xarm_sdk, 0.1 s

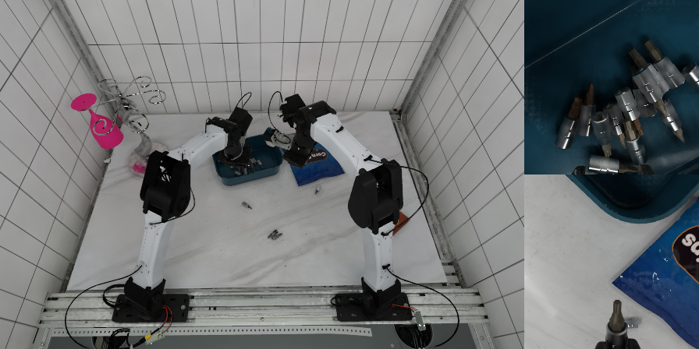R 395 -105 143, 17 9 -98, 86 -51 10, 10. L 459 78 52, 25 -9 -96, -20 -98 4, 28. Camera -175 -3 909, 57 0 -82, 0 -100 -1
right.set_servo_cartesian([395.1, -104.7, 143.0, 174.2, -9.1, 60.3])
right.set_gripper_position(96)
left.set_servo_cartesian([459.5, 78.4, 52.0, 177.7, -15.2, -10.9])
left.set_gripper_position(262)

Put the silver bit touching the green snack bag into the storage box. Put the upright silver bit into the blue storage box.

right.set_servo_cartesian([435.9, -49.5, 122.9, 176.8, -13.0, 46.3])
right.set_gripper_position(0)
left.set_servo_cartesian([435.5, 120.0, 125.1, 177.7, -22.3, -12.5])
left.set_gripper_position(263)
